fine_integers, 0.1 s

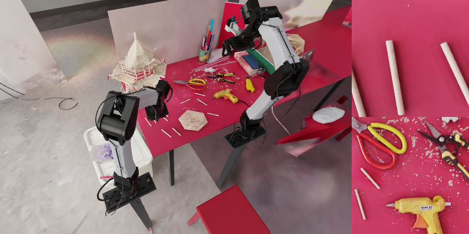R 281 -354 317, 50 1 -87, 1 -100 -1, 95. L 277 62 61, 33 -5 -94, -14 -99 0, 29. Camera -323 254 836, 56 -28 -78, -46 -89 0
28072,-35366,31675,-30270,-72,-8076,9460,27667,6193,6067,30673,-2102,5234,2921

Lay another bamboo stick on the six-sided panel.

28063,-35361,31681,-30269,-74,-8075,9460,29601,6538,3545,30856,-99,5863,3034
